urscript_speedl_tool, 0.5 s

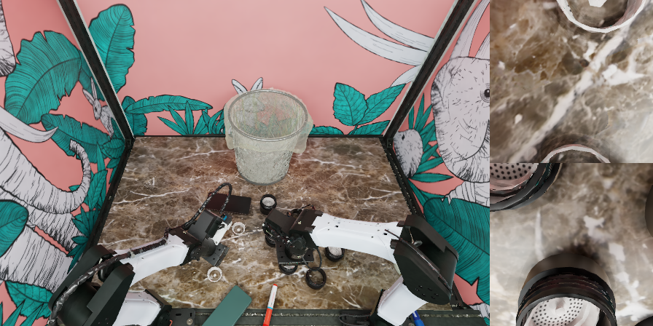R 140 841 309, -1 100 5, 100 0 6, 32. L -93 869 360, 24 91 34, 82 0 -57, 61. Camera 890, 0 77 64, 100 0 0

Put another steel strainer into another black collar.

speedl(in_tool([-0.001, 0.000, 0.016, 0.00, 0.00, 0.00]), a=5) # right
rq_move(169) # right
speedl(in_tool([0.000, -0.002, 0.000, 0.00, 0.00, -0.01]), a=5) # left
rq_move(255) # left
